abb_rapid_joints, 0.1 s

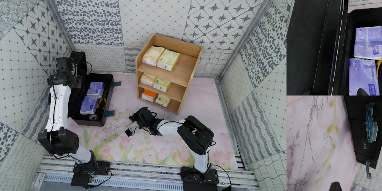R joints 53 110 56 21 -6 -95, 295 111 75, 42 73 -54, 27 47 84, 0. L joints 13 88 100 -58 -14 17, 387 435 309, 57 38 -73, 14 -92 -37, 55. Camera -138 0 959, 57 4 -82, 7 -100 0
T_ROB_R: MoveAbsJ [52.6,109.6,56.3,21.3,-6.0,-94.8], vmax, fine, tool0;
T_ROB_R: g_MoveTo 0.0;
T_ROB_L: MoveAbsJ [12.5,88.5,99.6,-58.3,-14.4,16.8], vmax, fine, tool0;
T_ROB_L: g_MoveTo 54.6;

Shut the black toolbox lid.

T_ROB_L: MoveAbsJ [1.5,87.2,91.7,-60.6,-23.6,13.4], vmax, fine, tool0;
